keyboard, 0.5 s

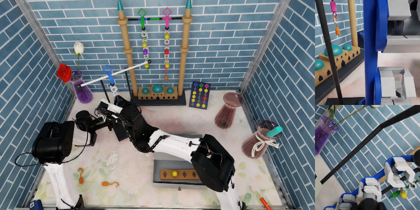R -189 540 497, -46 0 89, 60 -73 32, 21. L -212 703 540, 89 1 46, 46 1 -89, 19. Camera 847, -2 76 65, 100 3 0

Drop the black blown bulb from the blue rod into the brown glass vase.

R> d6 f8 s7 q1 l1 x11 L> d1 s1 q1 x11
